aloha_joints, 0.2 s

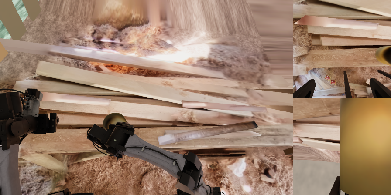R joints 64 119 114 -73 45 -111, 297 43 202, 69 -17 -70, 20 98 -4, 8. L joints 12 76 99 -83 7 11, 279 341 315, 49 -1 -87, -2 -100 0, 92. Camera 8 5 979, 48 -7 -88, -4 -100 6
[0.204, 1.332, 1.730, -1.456, 0.120, 0.194, 1.00, 1.116, 2.069, 1.997, -1.271, 0.780, -1.936, 0.09]

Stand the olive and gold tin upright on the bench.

[0.204, 1.332, 1.730, -1.456, 0.120, 0.194, 1.00, 1.108, 2.061, 1.972, -1.246, 0.728, -1.933, 0.00]
